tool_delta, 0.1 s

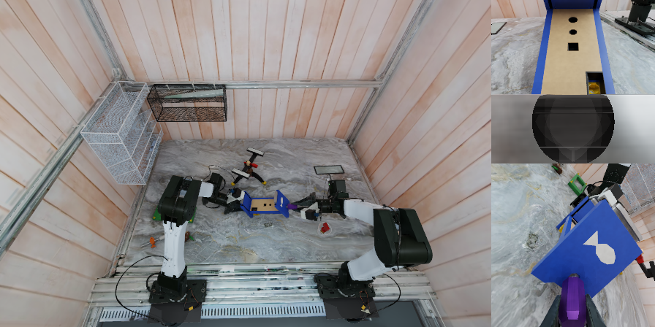R 203 788 405, -91 37 18, -14 -69 71, 22. L -3 861 438, 93 32 -17, -18 -1 -98, 20. Camera 880, 0 78 63, 100 0 0

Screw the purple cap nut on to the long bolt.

R504498503501503488487 L501501502499500501487
